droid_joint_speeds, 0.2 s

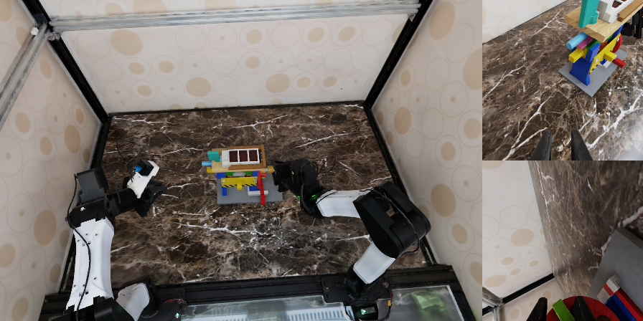R joints 28 98 36 36 3 105, 396 -106 90, 82 37 -44, -49 4 -87, 23. L joints 16 62 47 -40 50 48, 278 253 201, 57 -63 -53, -74 -67 0, 19. Camera -113 46 927, 54 -4 -84, -7 -100 0

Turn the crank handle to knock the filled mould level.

[0.01, -0.06, -0.04, -0.04, -0.01, -0.01, 0.62, 0.00, 0.00, 0.00, 0.00, 0.00, 0.00, 0.80]
